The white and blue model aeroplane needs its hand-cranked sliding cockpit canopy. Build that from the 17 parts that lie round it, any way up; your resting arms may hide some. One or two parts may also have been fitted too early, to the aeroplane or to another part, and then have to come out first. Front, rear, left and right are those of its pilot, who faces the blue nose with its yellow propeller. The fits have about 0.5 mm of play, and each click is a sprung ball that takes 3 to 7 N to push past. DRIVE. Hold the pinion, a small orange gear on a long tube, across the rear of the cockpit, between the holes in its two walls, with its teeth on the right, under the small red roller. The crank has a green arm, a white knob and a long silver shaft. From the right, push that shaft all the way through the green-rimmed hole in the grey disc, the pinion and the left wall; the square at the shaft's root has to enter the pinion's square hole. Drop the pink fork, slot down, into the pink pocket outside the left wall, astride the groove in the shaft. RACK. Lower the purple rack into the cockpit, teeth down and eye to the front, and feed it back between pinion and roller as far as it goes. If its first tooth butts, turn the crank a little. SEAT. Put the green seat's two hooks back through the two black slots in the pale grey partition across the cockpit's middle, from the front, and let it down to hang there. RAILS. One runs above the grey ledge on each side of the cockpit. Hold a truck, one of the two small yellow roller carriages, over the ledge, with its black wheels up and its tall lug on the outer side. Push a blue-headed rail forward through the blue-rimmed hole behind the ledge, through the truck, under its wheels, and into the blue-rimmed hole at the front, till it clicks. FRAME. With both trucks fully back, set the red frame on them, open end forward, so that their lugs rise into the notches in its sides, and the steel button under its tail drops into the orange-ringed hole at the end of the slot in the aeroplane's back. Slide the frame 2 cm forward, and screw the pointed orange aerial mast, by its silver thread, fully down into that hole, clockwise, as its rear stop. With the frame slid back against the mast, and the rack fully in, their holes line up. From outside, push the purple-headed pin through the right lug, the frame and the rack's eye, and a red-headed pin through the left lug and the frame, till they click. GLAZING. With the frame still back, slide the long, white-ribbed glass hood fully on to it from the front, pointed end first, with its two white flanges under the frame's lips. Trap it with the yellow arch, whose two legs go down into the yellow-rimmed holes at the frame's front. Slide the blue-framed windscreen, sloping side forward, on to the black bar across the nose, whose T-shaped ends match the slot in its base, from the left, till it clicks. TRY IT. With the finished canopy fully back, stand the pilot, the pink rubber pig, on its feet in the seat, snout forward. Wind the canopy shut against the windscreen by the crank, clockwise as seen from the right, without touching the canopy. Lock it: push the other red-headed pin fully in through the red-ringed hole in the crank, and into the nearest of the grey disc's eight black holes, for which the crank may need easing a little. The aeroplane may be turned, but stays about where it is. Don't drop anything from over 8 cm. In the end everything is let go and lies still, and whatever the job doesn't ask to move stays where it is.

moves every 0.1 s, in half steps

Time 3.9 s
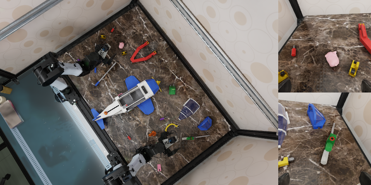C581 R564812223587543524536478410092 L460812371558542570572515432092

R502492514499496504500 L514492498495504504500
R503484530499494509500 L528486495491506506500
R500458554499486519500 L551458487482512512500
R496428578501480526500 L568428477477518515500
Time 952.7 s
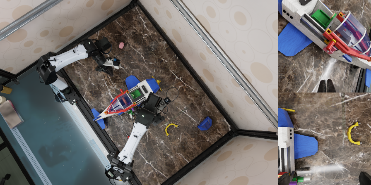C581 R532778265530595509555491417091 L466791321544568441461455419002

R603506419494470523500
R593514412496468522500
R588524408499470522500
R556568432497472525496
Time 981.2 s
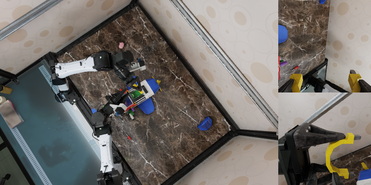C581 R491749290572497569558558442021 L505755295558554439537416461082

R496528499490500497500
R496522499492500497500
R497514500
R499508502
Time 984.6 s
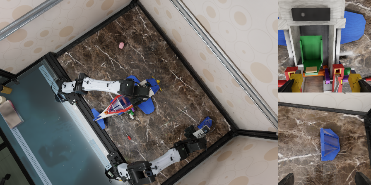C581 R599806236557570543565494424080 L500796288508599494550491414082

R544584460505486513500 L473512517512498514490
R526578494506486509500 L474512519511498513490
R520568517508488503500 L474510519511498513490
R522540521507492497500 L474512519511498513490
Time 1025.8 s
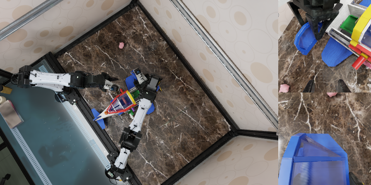C581 R506807322464571560585499553058 L474792312572568516476546414031

R498516496495500504490
R497512498
R497512498
R497512498
R497512498
R497512498
R497510498
R498510499
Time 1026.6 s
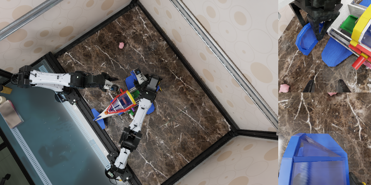C581 R506808322463572559585500553058 L474792312572568516476546414031

R498508499
hold
hold
hold
hold
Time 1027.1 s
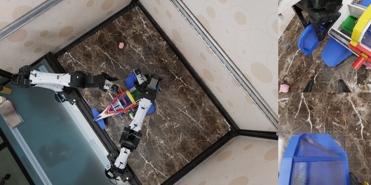C581 R506809321463572558585501553058 L474792312572568516476546414031

hold
R500496503
R500494503
R500494503
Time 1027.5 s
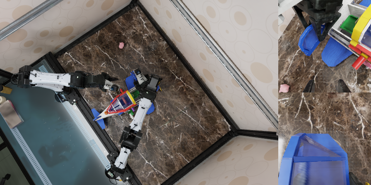C581 R506809321462572558585501553058 L474792312572568516476546414031

R499496502
R500496503
R505494503504500498490
R511492505505500496490
R511492505505500496490
R512496504505498496490
R513502499505498496490
R515506496507498497490
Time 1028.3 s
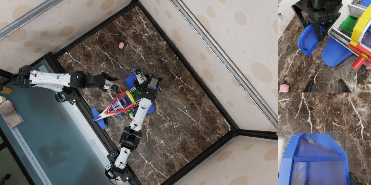C581 R506809321462572558585501553058 L474792312572568516476546414031

R517510493508498496490
R509514491504498498490
R498510489500498500490
R500500500500500500490
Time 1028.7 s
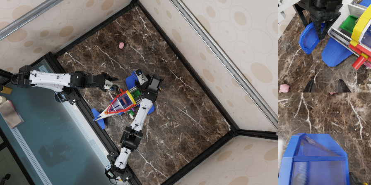C581 R507810321461570560584501554058 L474792312572568516476546414031

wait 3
R501500498
R502500494
R503500492500500497490
R503502490
R505502486501500496490
R504502484
R504502484
R500500500500500500490
hold
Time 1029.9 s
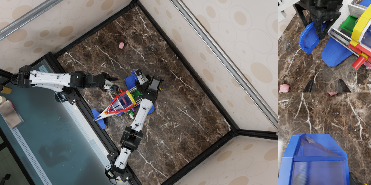C581 R507809321461570560584501554058 L474792312572568516476546414031

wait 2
R504494498502500497490
R507488497503500495490
R508488499503502495490
R509488494505502493490
R511488491503502492490
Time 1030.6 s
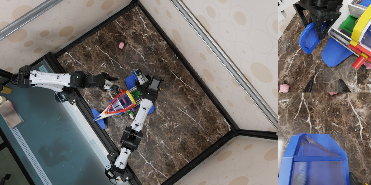C581 R507809321461570560584501554058 L474792312572568516476546414031

R512490487503502492490
R513490482503502490490
R509496484501502491490
R508502486499502494490
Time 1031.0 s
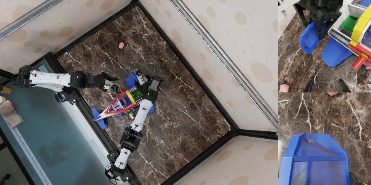C581 R507809321461569561584499554058 L474792312572568516476546414031

R507504487496502495490
R508502486496502495490
R507502487496502495490
R507504487496502495490
R508502486496502495490
R508502486496502495490
R507502487496502495490
R507502487496502495490
R507502487
R507502487
R508504486496502495490
R507504487
R507504487
R507502487
R507504487
R507502487
R507504487
R507504487
R507502487
R507502487
R507502487
R507502487
R507504487
R507504487
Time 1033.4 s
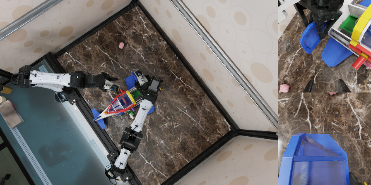C581 R507809320462570561584499554058 L474792312572568516476546414031

R500500500500500500490
R500500500
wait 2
L502502501493492500500
L502506504486486500500
L504514508468472499493
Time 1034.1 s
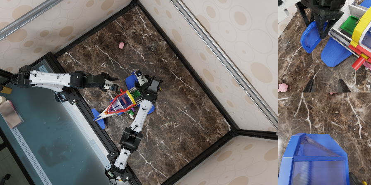C581 R507809320462570561584498554058 L474792312571568516479543412029

L507522510457460499493
L508530516442446498492
L508532516432438498495
L510532517427432495493
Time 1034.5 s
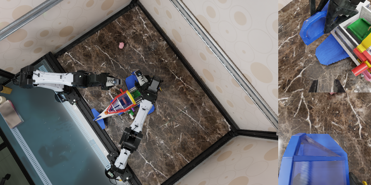C581 R507809320462570561584498554058 L474796314567572516501520402019

L510530517425428495495
L511528515426426494493
L511526515424424492495
L511524515426424494495
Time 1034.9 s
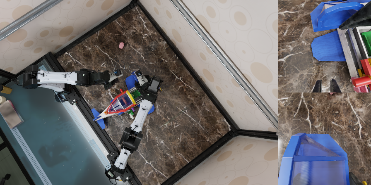C581 R507809320462570561584498554058 L474802316563577514536487408011

L513524517427422492500
L513524517429422493500
L514522518429420493500
L516524519430420494500
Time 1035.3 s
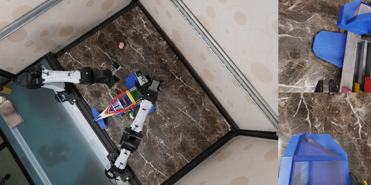C581 R507809320462570561584499554058 L474808319559580510566460436008

L519526518432418495500
L538538515440428494500
L556552511449436495500
L569556507465456494500
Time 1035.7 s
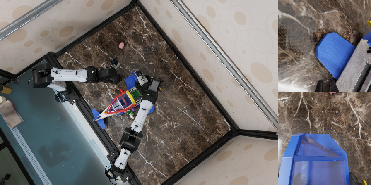C581 R507809320462570561584499554058 L477817320554584508582449474008

L577552506477472494500
L573542505490484490500
L568538502495490489500
L548534502499494492500
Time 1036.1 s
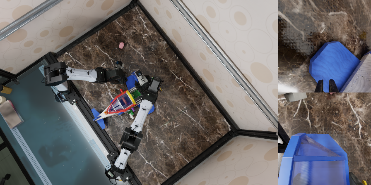C581 R507809320462570561584499554058 L485826321554584507584447485008

L533530502499496494500
L523520502
L516516502
L510512500
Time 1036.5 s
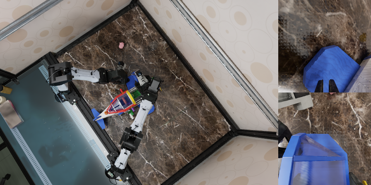C581 R507809320462570561584499554058 L488828322557582507582445486008

L504512501
L500514500
L498516499
L498516499
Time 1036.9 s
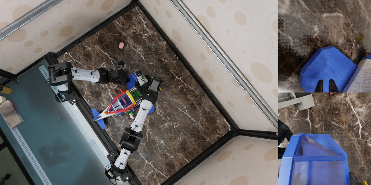C581 R507809320462570561584499554058 L489828322558581508581444486008

L498516499
L496516499
L497516498
L497516498
L496516499
L496516499
L497516498
L497516498
L497516498
L497516498
L496516499
L497514500
L499508502
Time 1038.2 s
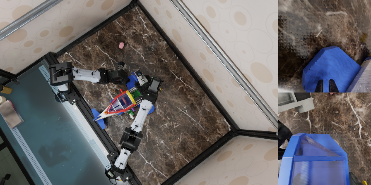C581 R507809320462570561584499554058 L489829321557582507582445486008

L499504502
L499504502
L499504502
L499504502
L499504502
L499504502
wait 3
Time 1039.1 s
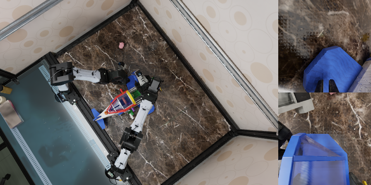C581 R507809320462570561584499554058 L489830321556582507583445486008

L503504502
L503504502
L504504501
L506498502
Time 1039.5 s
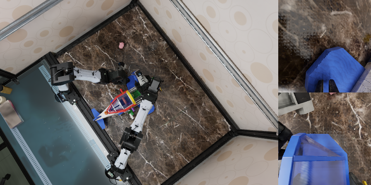C581 R507809320462570561584499554058 L488831321555583508583446486008

L519516504
L522522504
L522526504
L507530500
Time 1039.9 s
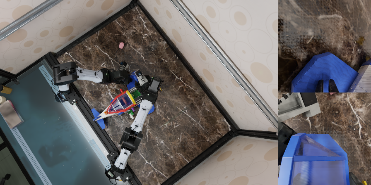C581 R507809320462570561584499554058 L493831322559580508581442486007

L497532500500500507500
L491534499499500509500
L487538498497502510500
L487542498499502512500
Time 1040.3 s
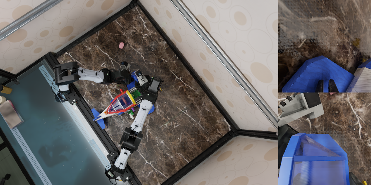C581 R507809320462570561584499554058 L496831323561579509579440486007

L485542497498502513500
L484548498497502515500
L481552496498502516500
L478554496497502518500
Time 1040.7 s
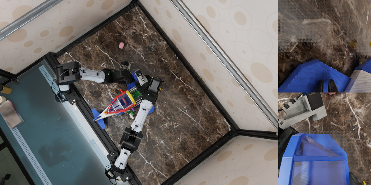C581 R508809320463570561584498554058 L498831323563577509578438486007

L476556495497502518500
L474560496498502520500
R497502498 L474562496498502520500
R495502497 L472566495496502522500
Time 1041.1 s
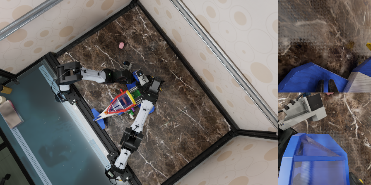C581 R509809321464569562585497553058 L500831323564576509576437486007

R492504497 L469568495496502522500
R489504495 L468572497498502523500
R486504495 L466574496497502525500
R486504495 L500500500500500500500
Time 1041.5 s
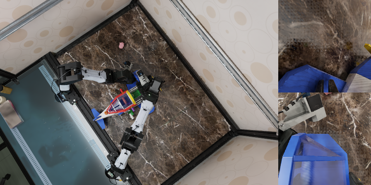C581 R510809321465569563585497552058 L501831323565575509576436486007

R486504495 L500500500
R484504496496496502490 L496502499
R484504496496496502490 L496502499
R484504496496496502490 L491500499
R485504494496496502490 L487498498
R485504494496496502490 L478494496
R485504494496496502490 L467490494499500504500
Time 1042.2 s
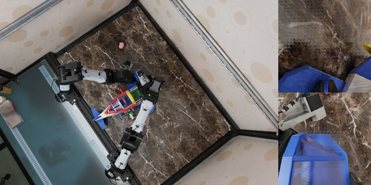C581 R510809320464570562585497552058 L501831323566575510575436486007

R484504496 L454486489497502518500
R488500499 L446484486496504529500
R494500501 L444482482495506538500
L448482483495506541500
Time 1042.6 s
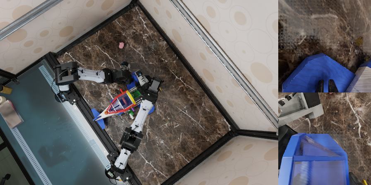C581 R508810320462570561585499553058 L495830322555583508583446487007

L454482485496506536500
L454488485497506532500
L455492487496506529500
L459492488497506525500
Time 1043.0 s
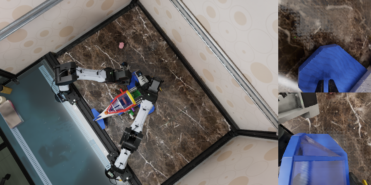C581 R508810320462570561584499554058 L490830320542590505590459487007

L468490489498506520500
L475496490498506513500
L481500492499506509500
L486502495499504504500
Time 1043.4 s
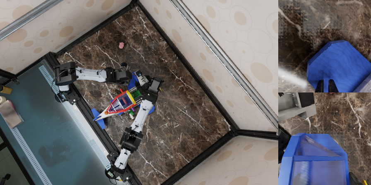C581 R508809320462570561584499554058 L488830319537593505592464487007

L489504495
L489504495
L489504495
L488504496
L488504496
L490502497
L492500497
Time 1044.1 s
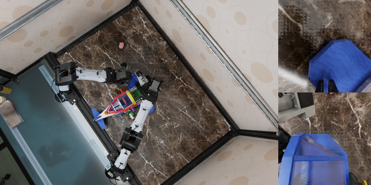C581 R508809320462570561584499554058 L487831319537593504592464486007

L494500498
L492500497
L492500497
R506500499 L494500498
R506500499 L492500497
R506500499 L492500497
R506500499 L492500497
R506500499 L494500498
R506500499 L492500497
R506500499 L494500498
R506500499 L494500498
R506500499 L494498498
R504500501 L494498498
L494498498
L494498498
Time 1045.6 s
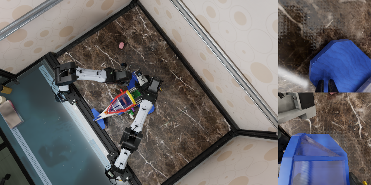C581 R507809320462570561584499554058 L487831319536593504592465486007

L494498498
L494498498
L497496498
L498496499
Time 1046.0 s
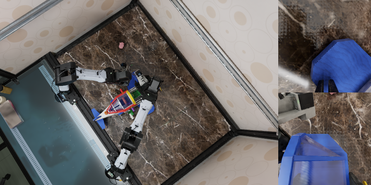C581 R507809320462570561584498554058 L486831319536593504593465485007

L498496499
L498496499
L498500499
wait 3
L501520498
L501524498
L501528498
L501530498
L498530499
